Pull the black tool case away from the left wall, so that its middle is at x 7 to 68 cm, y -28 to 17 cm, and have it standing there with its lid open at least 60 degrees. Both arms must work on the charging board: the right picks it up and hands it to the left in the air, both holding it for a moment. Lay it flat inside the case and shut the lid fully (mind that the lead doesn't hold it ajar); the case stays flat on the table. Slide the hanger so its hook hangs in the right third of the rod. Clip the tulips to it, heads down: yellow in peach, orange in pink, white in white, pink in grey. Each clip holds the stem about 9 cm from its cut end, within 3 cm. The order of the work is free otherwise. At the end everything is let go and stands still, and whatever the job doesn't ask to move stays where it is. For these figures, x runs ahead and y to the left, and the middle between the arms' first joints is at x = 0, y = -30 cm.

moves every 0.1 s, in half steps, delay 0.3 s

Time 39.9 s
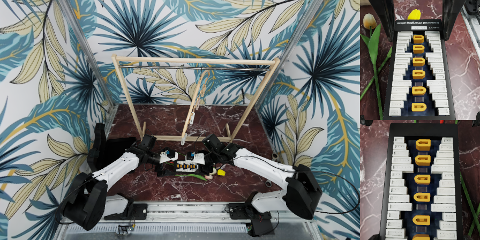C552 R527692327443582499501501600068 L505687327584554497498499400093

L509516509502496504500
L510520506501498502500
L509522505
L507518505499498503500
L505514506
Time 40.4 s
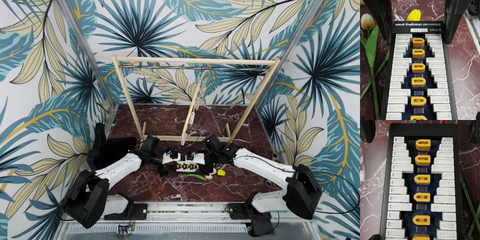C552 R527692327443582499501501600068 L507689327584554497498498400093

L503510510
L501510511
L501510511
L501510511
L501510511
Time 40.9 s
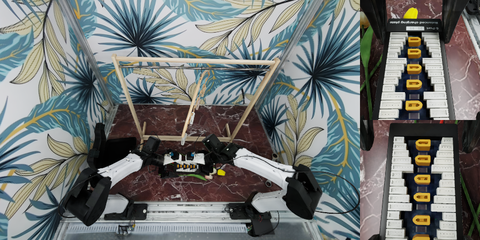C552 R527692327443582499501501600068 L508691326584555496497496400093

L500510509
L500510509
L499508507
L499506507
L500508504
L500506504
L500506504
L500506504
L500506504
L500506504
L500506504
L499506503
hold
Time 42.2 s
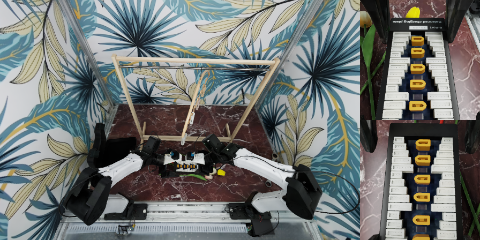C552 R527692327443582499501501600068 L509691327583555497498497400093

hold
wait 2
L498500501500500500491
L500500500500500500491
L500500500500500500482
L500500500500500500482
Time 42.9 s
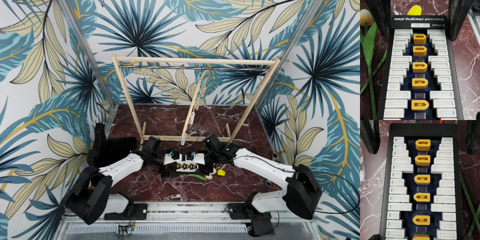C552 R527692327443582499501501600068 L508692327583555497498498400091

L500500500500500500482
L500500500500500500482
L499500498500500500482
L499500498500500500491
L499500498500500500491
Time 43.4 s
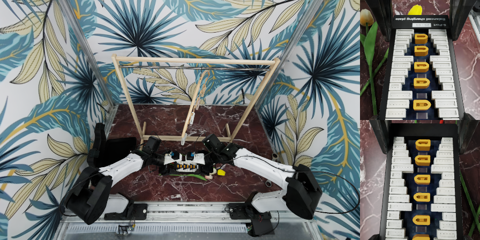C552 R527692327443582499501502600068 L508692327583556498499498400068

L499500498500500500491
hold
hold
hold
hold
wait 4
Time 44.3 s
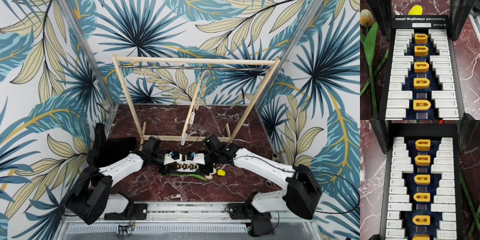C552 R527692327443582499501502600068 L509692328583555498499498400068

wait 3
R500500500500500500522
R500500500500500500522
R500500500500500500515
L505490506
L506488508
L506488508
R502498499 L506488508
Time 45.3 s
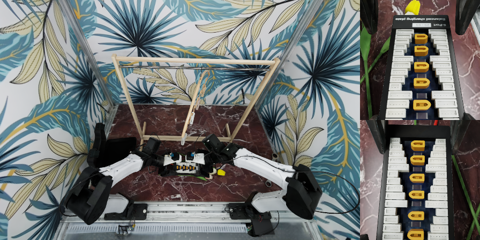C552 R527691327443582499501501600089 L508693326582557497499496400068

R504496500 L506488508
R513484500 L506488508
R521470498 L506490508
R537466498499502503500 L498490510504498498490
R546460498502502508500 L491490513504492500490
R556484497501506515500 L469492522503476505490
R562514494500508518500 L446498531500462509490
R566544490497508521500 L421512539496444515490
R559546498502508526500 L407530541489434519490
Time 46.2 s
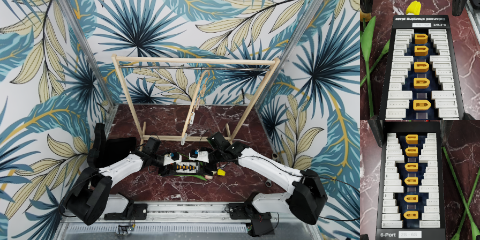C552 R532687329441581503504500600089 L508692327582557499500498400068

R551538504506508530500 L402540541486428518490
R546530507510506533500 L400542545486424518490
R530518507511504530491 L398542546489422514490
R521510506511500526491 L397534549493422512490
R504496503512496519482 L392526544496420511490
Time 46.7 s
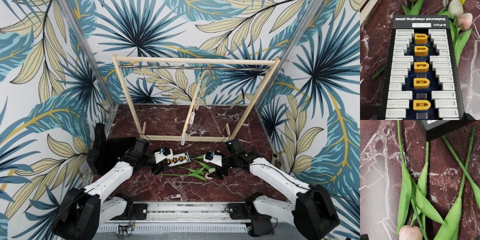C552 R548697328433574508517504598089 L494692334574562526534500406068

R498492501509494513482 L389520541500420509490
R494490496506494508482 L385514530504420507490
R496492495504494507482 L382510522504420507490
R497496495503496505482 L382506514505420506490
R497496495502496504482 L381506507504420505490
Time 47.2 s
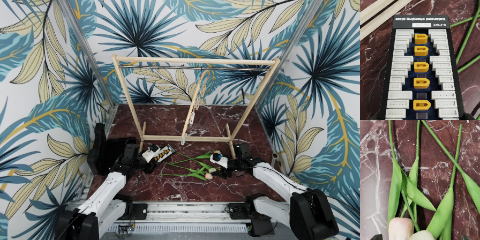C552 R552700330426566513520503598062 L475697340551567554572501431068

R499498494502498504485 L381512503504420503490
R499498494499498503491 L381514503502418499490
R499498494 L384514508503418496490
R499498494 L385510512505418496490
R499498494 L387506520511418495490
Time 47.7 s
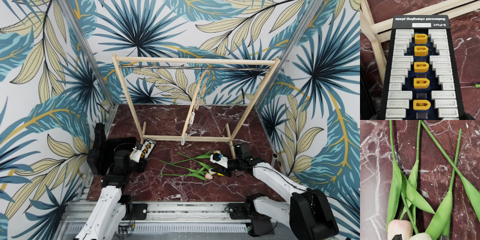C552 R551699330425565513519501598031 L455695343519563575595506471068

R499498494 L386500527517420494490
R499500494 L391502527519430493490
R500500496 L396502524520440495490
R502500495 L410504520520458499490
R502502495 L423508516519474502490
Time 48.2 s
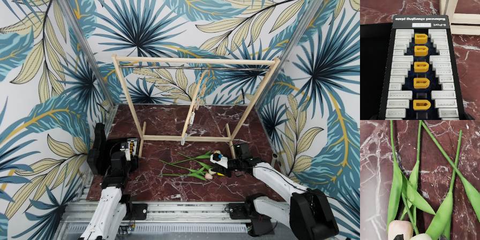C552 R551699330425564513518501598030 L438698345487563577599502515068

R502502495 L440504514517484503490
R502502495 L455500513513494505490
R502502495 L474492515514500506490
R502502495 L484490512512500505490
R502502495 L490492507510500506490
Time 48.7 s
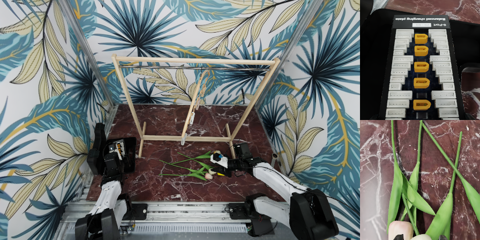C552 R551699330424564513518501598030 L423704345471562573592498538068

R502502495 L491494504505500506490
R502502495 L490496503504498505490
R500502496 L489498501
R500502496 L488498499
L488500499502496504490
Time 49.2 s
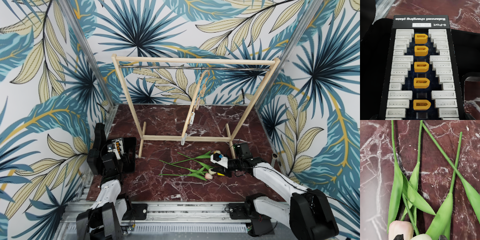C552 R551699330424564513518501598030 L422703347472558576593497537068

L487498500503496505490
L487498500503496505490
L488498499503496505490
L488498499502496504490
L488500499502496504490
L488500499502496504490
L487498500502496504490
L484504499502496504490
L481510498
L478522495
L474532493500498504490
L475536494
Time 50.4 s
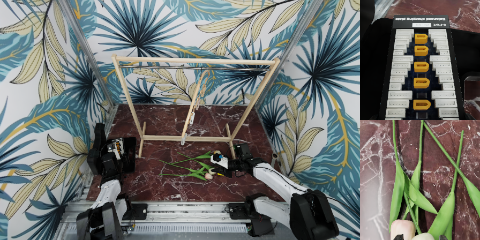C552 R551699329424564513518502598030 L421703347472559576593497536068

L476530501504500507490
L483522506508500507490
L484514508511500508490
L484508508511498508490
L486510503508498507490
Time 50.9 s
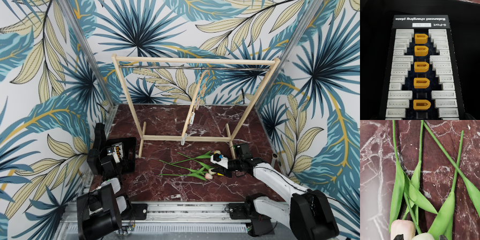C552 R551699329424564513518502598030 L419712345473563572593497537068

L490506498505498506490
L491504495503498505490
L492504493502496504514
L492504493502496504510
L492504493501496502507
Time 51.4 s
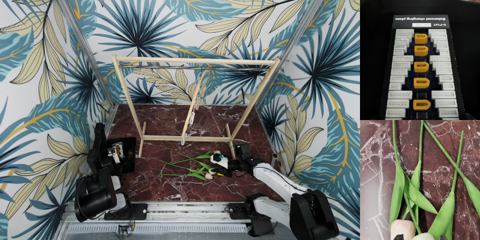C552 R551699329424564513518502598030 L418714347472560575593498536068

L495506489
L495508489
L495508489
L496502488
L498496487
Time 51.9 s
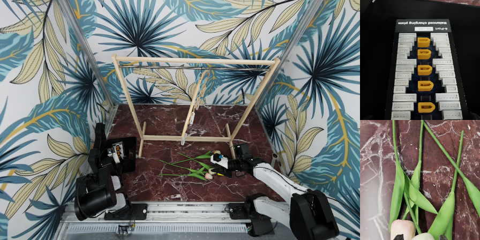C552 R551699329424564513518502598030 L417714347472558576593498536078

L504478485
L511468481
L527460478493496499500
L540462476487494497500
L555470471482492495500
L558478465477488494500
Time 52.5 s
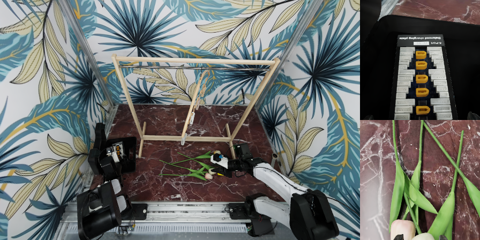C552 R551699329424564513518502598030 L419706347471553580594499535078

L544492463475484494500
L524500463477478498500
L498512468480476501500
L482514473483478502500
L475510481490480503500
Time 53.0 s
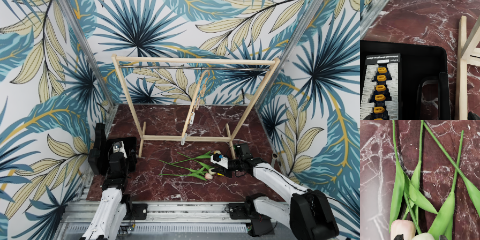C552 R551699329424564513518502598030 L435692347478552583596497527078

L477502489495484503500
L479498494497488504500
L481496498500488504500
L484494499500490504500
L484492499500490504500
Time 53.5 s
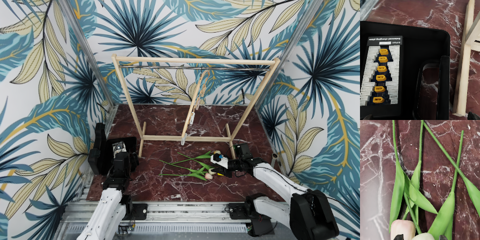C552 R551699329424564513518502598030 L436695344475559577595498533078

L484492499500490504500
L484492499500490504500
L485492501502492504500
L485492501502492504500
L487492500502492504500
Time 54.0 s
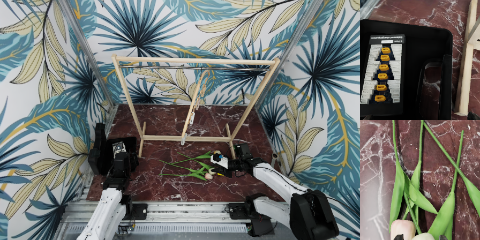C552 R551699329424564513518502598030 L435695343474559576594499534078

L487492502500492504500
L487494502500492504500
L485494501500492504500
L485490501502492504500
L485474496496492500491
L487460491488492499491
L486424480471490492482
L486406467455488486482
L482396451443488484482
L483412435430488481482
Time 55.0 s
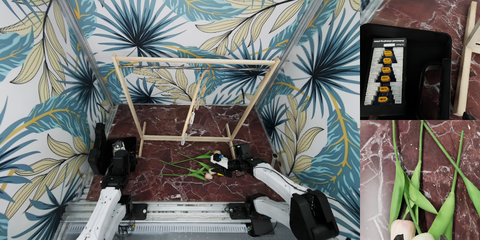C552 R551699329424564513518502598030 L435690344474560575594499534067

L465438424431490483482
L448450421438492483482
L424468426452498488482
L415468437467506492482
L410476453477512494486
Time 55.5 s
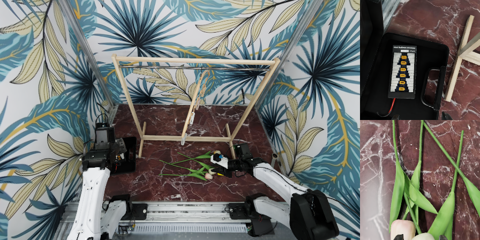C552 R551699329424564513518502598030 L430661342475578558591498542032

L408482467482516495489
L409496478487518497492
L411508482492518497500
L424534486494518496500
L436552492496516497500
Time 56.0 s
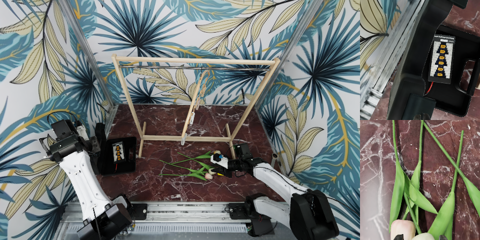C552 R551699329424564513518502598030 L407652332475586544587501549001

L457574499497514499500
L470592499500510500500
L480592501500508500500
L483576502
L490544507503502505500
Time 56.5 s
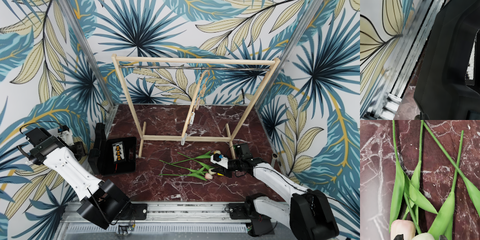C552 R551699329424564513518502598030 L394660329479588543590500544000

L498524505504500507500
L526512507
L553512508
L579516506
L589522505496494497500
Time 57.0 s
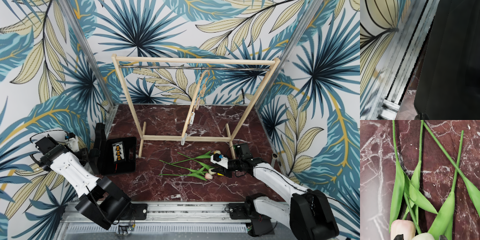C552 R551699329424564513518502598030 L394672330480588544591500541000

L589534501494490496500
L587544500493486495500
L577556498491484495500
L572564496492482497500
L561572497493480499500
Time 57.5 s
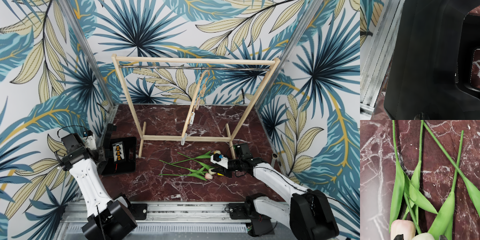C552 R551699329424564513518502598030 L412672333481586548594501535000

L553576499494478501500
L536572500496478502500
L523566502497478504500
L510556502500478504500
L504550503501480506500
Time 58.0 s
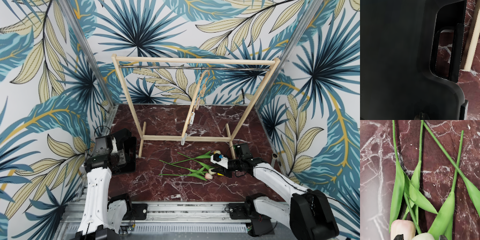C552 R551699329424564513518502598030 L431684334485588545595499533000

L499548503501484506500
L497550504501486506500
L495552503499488507500
L496552502499488507500
L492540502499490507500
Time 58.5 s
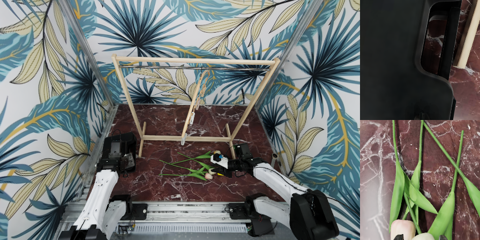C552 R551699329424564513518502598030 L438694335484588544593498537000

L489530501499490507500
L485506501499490507500
L485490496497492508500
L486464494497492508500
L486440494497494508500
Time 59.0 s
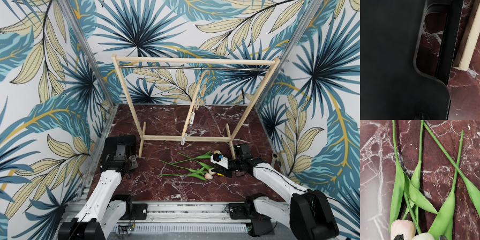C552 R551699329424564513518502598030 L439700336483588545592498539000

L486438494497494508500
L483454488495494507500
L484484481490492507500
L484500481488494508500
L484504486490494507500
